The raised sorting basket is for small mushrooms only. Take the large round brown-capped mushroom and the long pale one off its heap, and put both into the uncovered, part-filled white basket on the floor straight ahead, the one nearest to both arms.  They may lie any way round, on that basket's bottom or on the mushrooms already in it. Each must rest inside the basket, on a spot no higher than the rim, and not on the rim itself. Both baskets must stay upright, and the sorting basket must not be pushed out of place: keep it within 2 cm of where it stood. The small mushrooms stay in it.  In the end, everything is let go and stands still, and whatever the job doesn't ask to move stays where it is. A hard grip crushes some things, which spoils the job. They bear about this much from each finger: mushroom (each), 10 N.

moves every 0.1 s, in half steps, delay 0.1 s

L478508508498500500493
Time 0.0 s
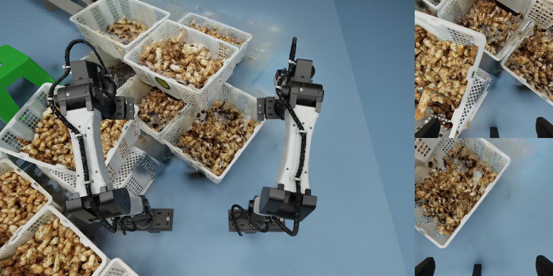C560 R548658367494589545600506502094 L423655369499586552600500502094

L456518516498498500493
L436526527496498499500
L432530536496502497500
L433530541498506498500
L457516533502508498500
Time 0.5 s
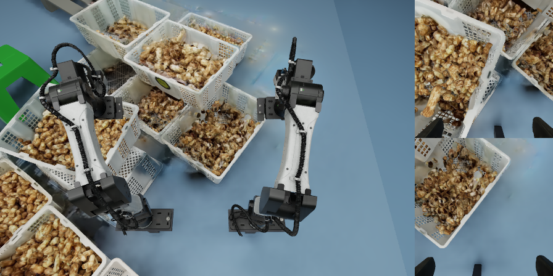C560 R548658367494589545600506502094 L411660371496588547600500509087

L457508533506510499500
L451506536506510499500
L433514542504506499500
L448508537504506501500
L450508538506506501500
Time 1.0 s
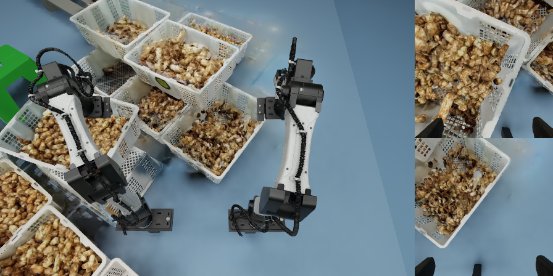C560 R548658367494589545600506502094 L399667376497590543600499509087

L446504539506506501500
L429508542506504501500
L444510536504506499500
L447514535502506498500
L444510536504506499500
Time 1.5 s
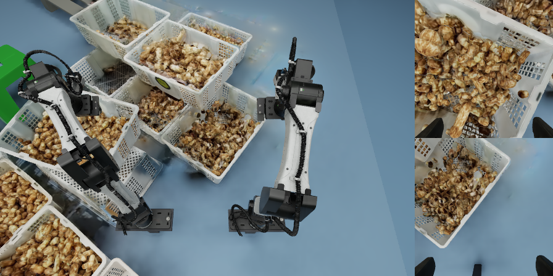C560 R548658367494589545600506502094 L386672381496591541599500510087

L432514540504504499500
L450514529
L450516529501504496500
L447514533
L434518537500504498500
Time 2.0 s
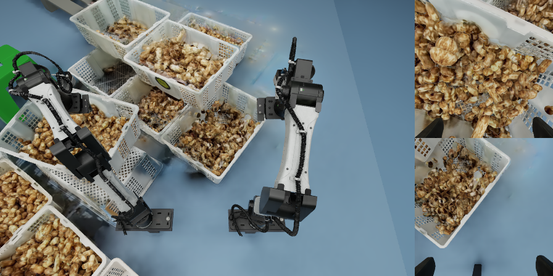C560 R548658367494589545600506502094 L373675387495591541599501511087

L456524520497504493500
L461532515494504491500
L459534515492504490500
L447538521493502493500
L466538510492502490500
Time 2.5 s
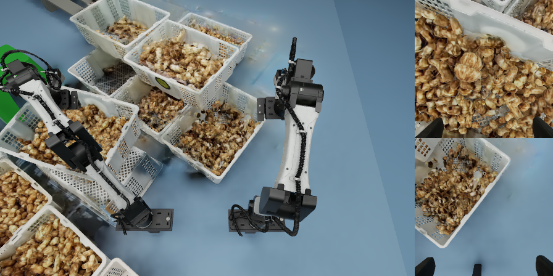C560 R548658367494589545600506502094 L359679394492591541599503512087

L479550502490502488500
L488550500490502488500
L485548503492502490500
L485548503492502490500
L488544500491502492500
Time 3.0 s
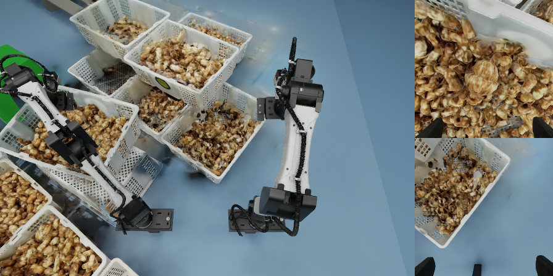C560 R548658367494589545600506502094 L351687398493592539599502513087

L499532494491502492500
L504528491493502493500
L506526491493502493500
L506530491493500493500
L503528492495500495500
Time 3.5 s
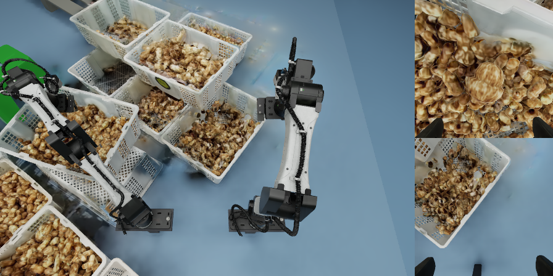C560 R548658367494589545600506502094 L350692398495593537599500513087

L501528494495500495500
L496516499
L493504503
L496504501
hold
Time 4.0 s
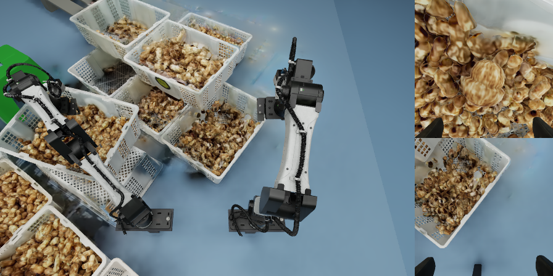C560 R548658367494589545600506502094 L350697398498594534599498513087

hold
L499498496
L499498496
L501498496
L501498496
hold
L500496498
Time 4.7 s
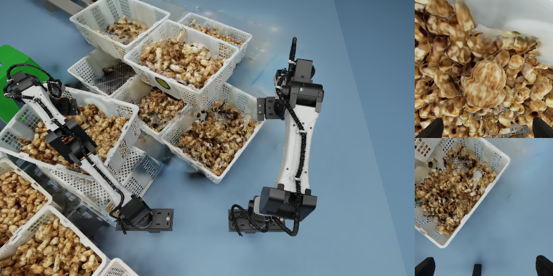C560 R548658367494589545600506502094 L350698398498594534599498513087

L500494498
L500494500
L500494500
L500494500
L500494500
L500494500
L500494500
L500494500
L500494500
L502494500
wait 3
L501514504500502500500
L498532510500504500500
L497552516500506500500
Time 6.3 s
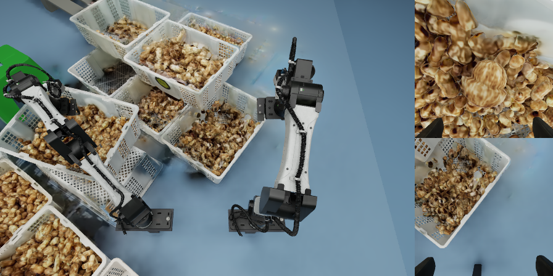C560 R548658367494589545600506502094 L350699398498594534599498513087

L496562524502508502500
L493566529504510503495
L492566533505510505495
L490560533505510505495
L494566531504508503500
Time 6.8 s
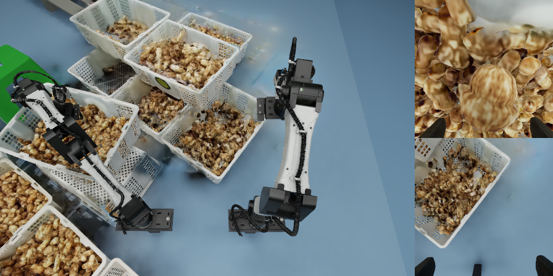C560 R548658367494589545600506502094 L349708399499594533600498509082

L499552528504508501495
L504552521500506498495
L509548518499504496495
L509548516499504494495
L512548514497504493495
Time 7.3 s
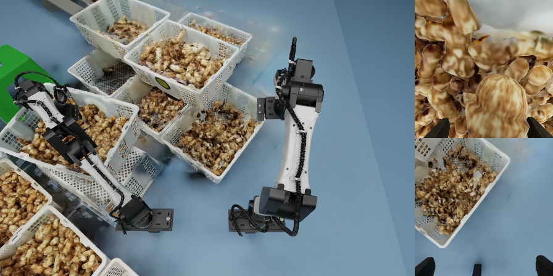C560 R548658367494589545600506502094 L347709401496593536600501508074

L510548514497504493495
L508546514497504495495
L504542511497502495495
L497532504498500500495
L490514498500498502495
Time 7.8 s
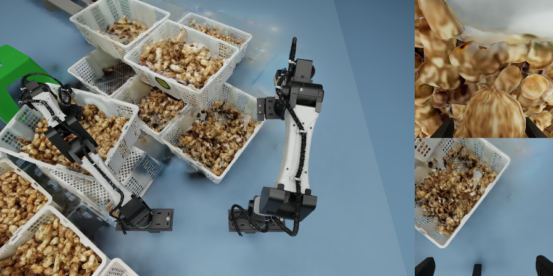C560 R548658367494589545600506502094 L350713403500594535600498505066

L491494494499498504495
L489482496501498504495
L491482496501498504495
L491484496
L491484496
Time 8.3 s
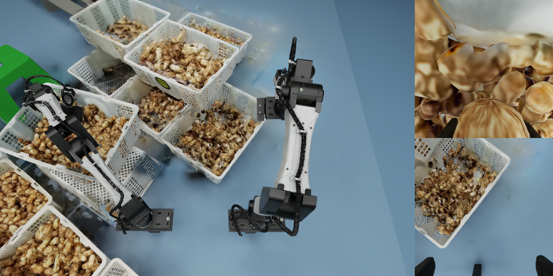C560 R548658367494589545600506502094 L350717403502594534600497504058

L491484496
L492484497
L492464497
L498444500504500503500
L508408503508500501500
L523394498505502497500
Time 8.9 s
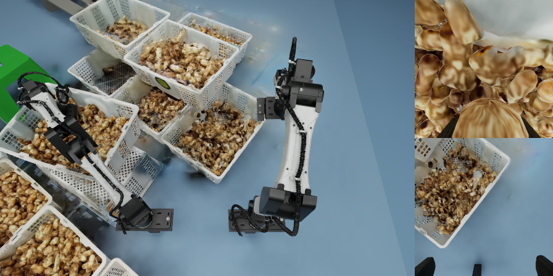C560 R548658367494589545600506502094 L346713403496593536600502506057

L545386490501504494500
L560390485499504492500
L590438474491504482500
L606472475488504479500
L592492485488504479500
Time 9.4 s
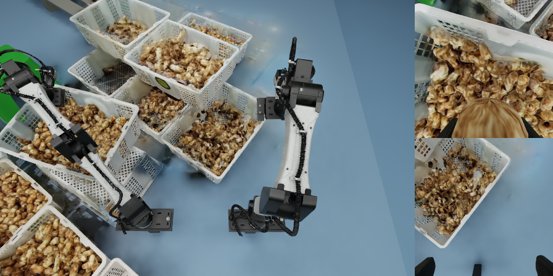C560 R548658367494589545600506502094 L346686403487588545599511507057

L572484493494502487500
L552480491500500490500
L533468496505498497500
L514456515513498505500
L513466517512500502500
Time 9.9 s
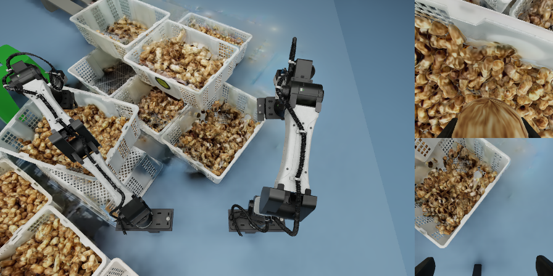C560 R548658367494589545600506502094 L355688400495592538600503505057

L518470513510500500500
L519472510508500499500
L519478508506502499500
L517488507
L511504506
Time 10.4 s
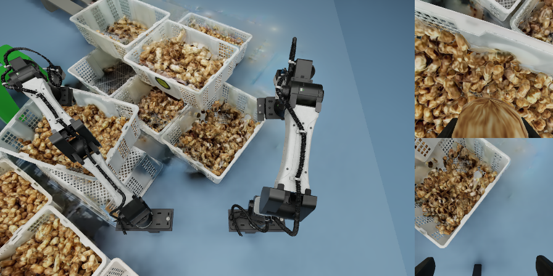C560 R548658367494589545600506502094 L356683402492590542600506507057

L506512503
L502512500
L500510500
L500510500
L498510500
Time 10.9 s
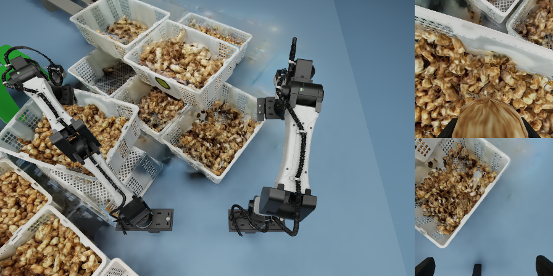C560 R548658367494589545600506502094 L357683402494590543600504506057

L498508500
L498508500
L498508500
L498508500
L498508500
L498508500
L498508500
L498506500
L498506500
L523506498498504500500
L549506497498506500500
L576498494498510500500
L589454502508512510500
L588426508517512515500
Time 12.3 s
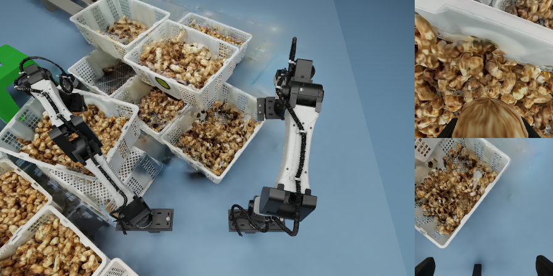C560 R548658367494589545600506502094 L365693400503594534600497502057

L556428506517506515500
L553444502514504513500
L557464500508504510500
L575474492505506507500
L562466497506506509500
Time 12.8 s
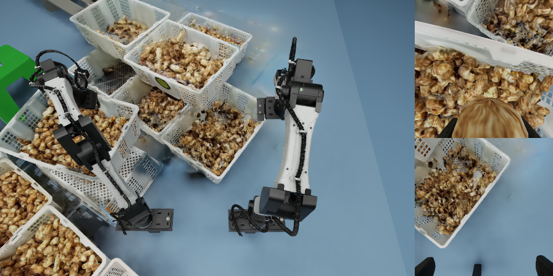C560 R548658367494589545600506502094 L380688400503593538600499494057

L562458497508506510500
L562458495508504512500
L573464489506504509500
L561466491506504509500
L560466493508504510500
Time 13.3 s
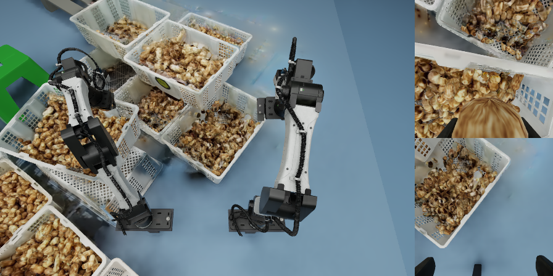C560 R548658367494589545600506502094 L397688400507593537599498486057

L560468493508502510500
L571472491506504509500
L558468494506504509500
L556468494506502509500
L558472493506502509500
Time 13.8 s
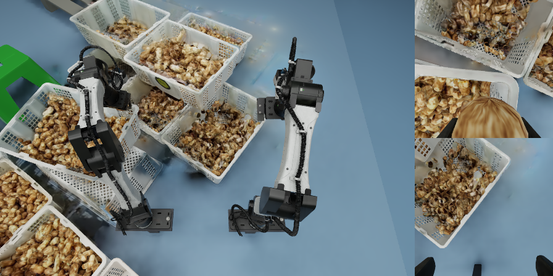C560 R548658367494589545600506502094 L412687400510593536598498478057

L569474488506502509500
L556472492507502507500
L556470494509502508500
L556472496509500508500
L566476494507500507500
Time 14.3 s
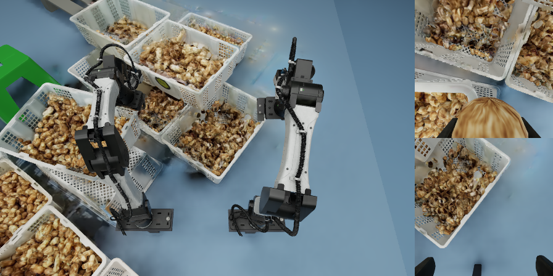C560 R548658367494589545600506502094 L426688399512593534596498472057

L556474494507500507500
L556474496509500508500
L556476496509498508500
L566476496509500508500
L554474496509500506500
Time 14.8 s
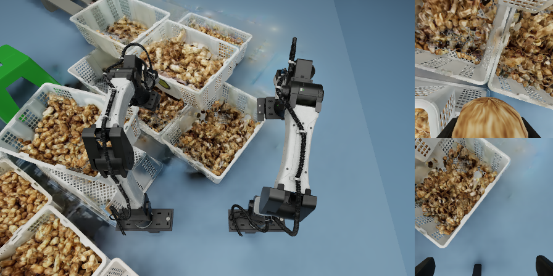C560 R548658367494589545600506502094 L439688399513594532595498468057

L553476498509498506500
L555478502509498506500
L566480504509498506500
L554480506509500506500
L554484514509498506500
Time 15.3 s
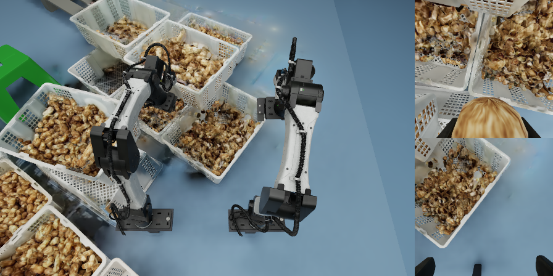C560 R548658367494589545600506502094 L457688397515594531592498461057

L555488520509498506500
L567494525509498506500
L556494518507500505500
L555498522509498504500
L554500526509498504500
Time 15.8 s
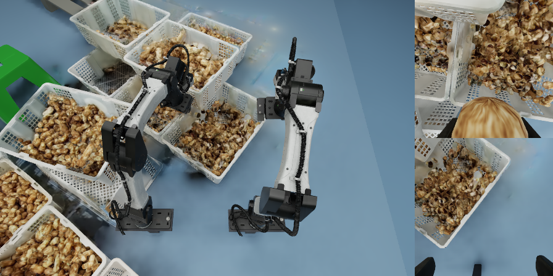C560 R548658367494589545600506502094 L471690397517594529590497457057

L568506529509500504500
L556502525509500504500
L554510526509500504500
L551514530509500504500
L560522538511500504500
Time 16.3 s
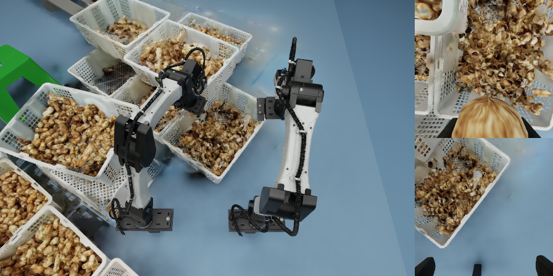C560 R548658367494589545600506502094 L483695398518595527588497453057

L551516532511500504500
L547524531511500504500
L544530537512500502500
L549540544512502502500
L540530538512502502500
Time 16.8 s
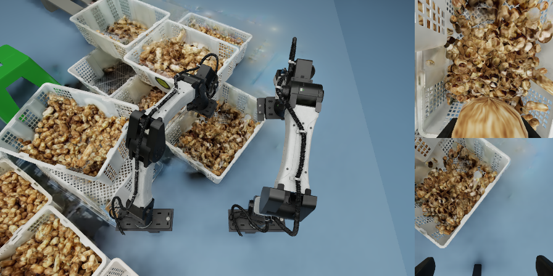C560 R548658367494589545600506502094 L494704401518595526586497449057

L538536538512502502500
L535538539512504500500
L539550544512504500500
L532540538512504500500
L530544538512506500500
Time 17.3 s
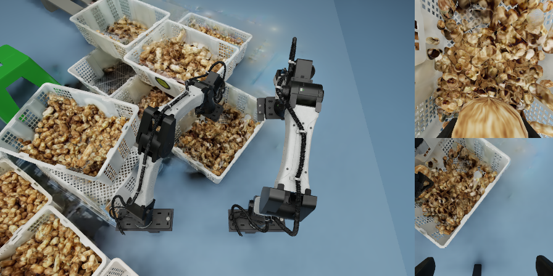C560 R548658367494589545600506502094 L501717405519595524585497447057

L529544540512508500500
L529558542512510500500
L524548535510510502500
L523552531510508500500
L523552531511508498500
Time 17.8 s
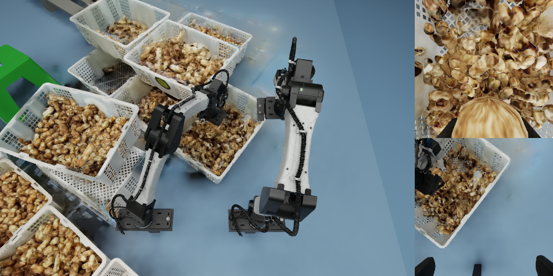C560 R548658367494589545600506502094 L504731408519595524583497445057

L523546529513508498500
L517562519508508499500
L510572510506506501500
L507564505506504501500
L506564503504504501500
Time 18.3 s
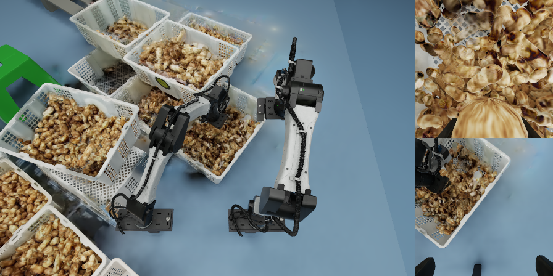C560 R548658367494589545600506502094 L506742412520594526582498443057

L506556503506504501500
L505548505506504499500
L504544503506504501500
L504534503506504501500
L504530503506504501500
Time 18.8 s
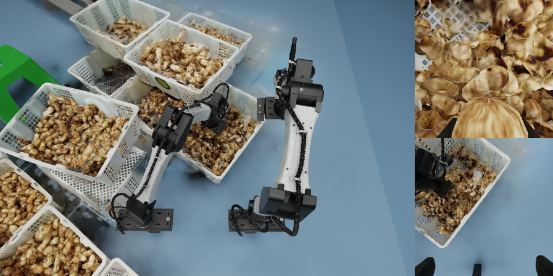C560 R548658367494589545600506502094 L505752411521594526582498443057

L504526503
L502526500
L502528498
L500530498
L500530498
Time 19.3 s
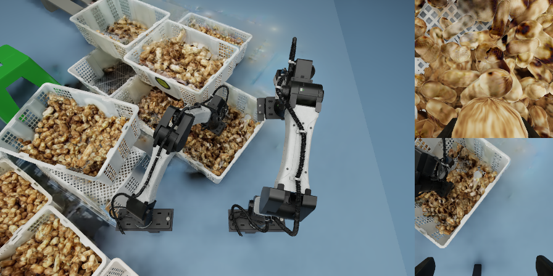C560 R548658367494589545600506502094 L506755411521594527582498442057

L501524496
L501516496
L500510498
L502510498
L500510498
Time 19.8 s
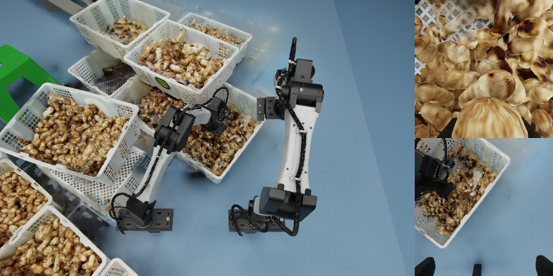C560 R548658367494589545600506502094 L506757411521594527582498442057

L500510498
L501510496
L499508496
L498506498
L496506497
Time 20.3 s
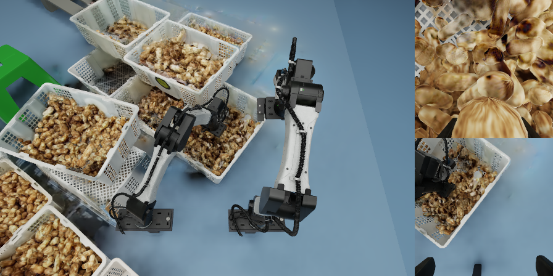C560 R548658367494589545600506502094 L506758411522593528581499441057

L496504497
L496504497
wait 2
L498502498498500502522
L498502498498500502522
L494502501500498502513
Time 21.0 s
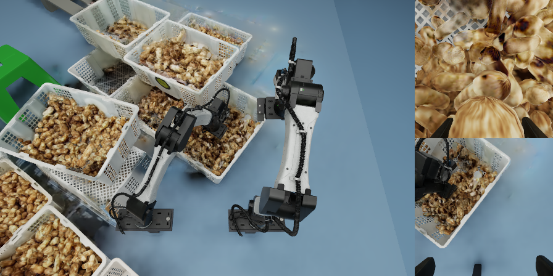C560 R548658367494589545600506502094 L507758411522594527580499441066

L486500508
L486500508
L489498506
L486476501
L482452497
L476410487
L469368478
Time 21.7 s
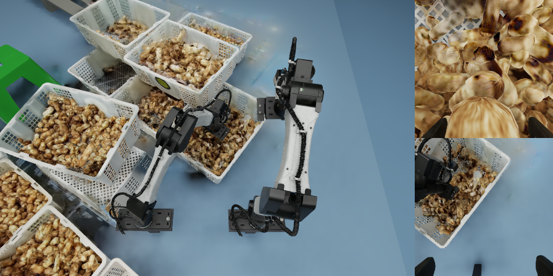C560 R548658367494589545600506502094 L508758410522594527579499439079

L458330474
L473354483
L480358476502496498500
L475366459498496502500
L464356444493494503500
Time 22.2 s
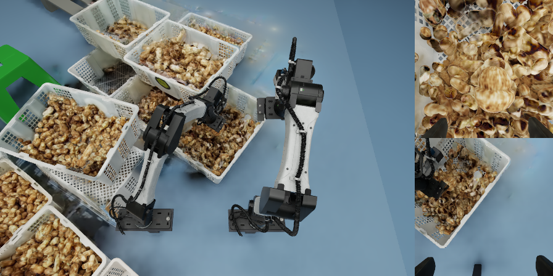C560 R548658367494589545600506502094 L502738409522593530581499442079

L454338443498492502496
L463372457500492500500
L458378454498490500500
L443388445496490501500
L427376434494490501500
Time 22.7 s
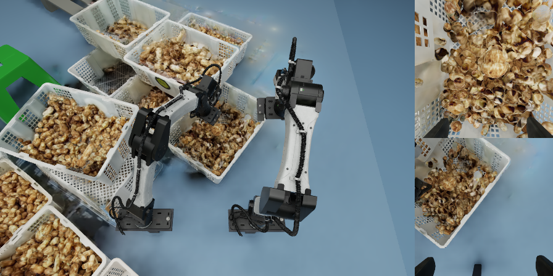C560 R548658367494589545600506502094 L495715403520594529583500445076

L411362431498490500500
L404364427500490500500
L408394426498492500495
L418426426494496501495
L424446429492500501500
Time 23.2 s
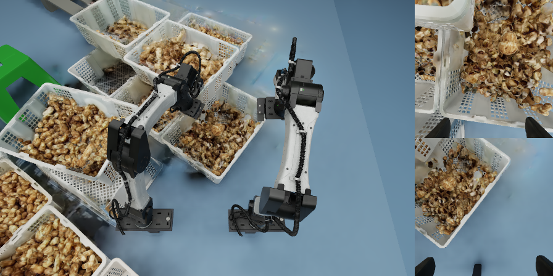C560 R548658367494589545600506502094 L477694396517593532588500453072

L450460442494504501500
L451458444496504499500
L448458441498504498500
L436454437
L451458446501504494500
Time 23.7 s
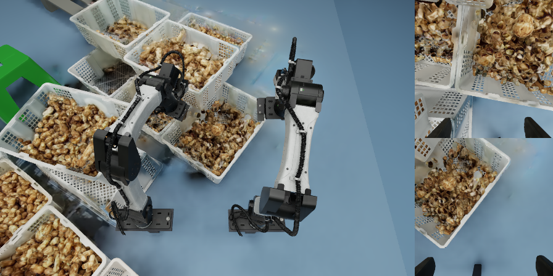C560 R548658367494589545600506502094 L463690390512595529590502457071

L455462447501504494500
L453472445499506494500
L444474441499504494500
L457472449501504494500
L460472450501506494495
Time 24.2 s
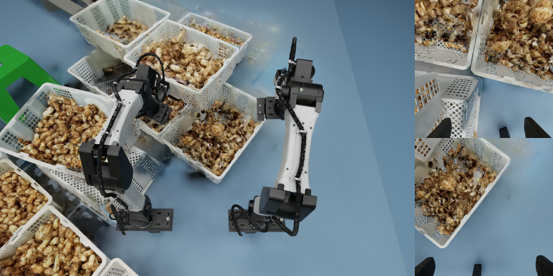C560 R548658367494589545600506502094 L447688384510595529592502462071

L457476447501508492495
L445482443501506492500
L460480450501506492500
L468478451503508492500
L464478453503510492500
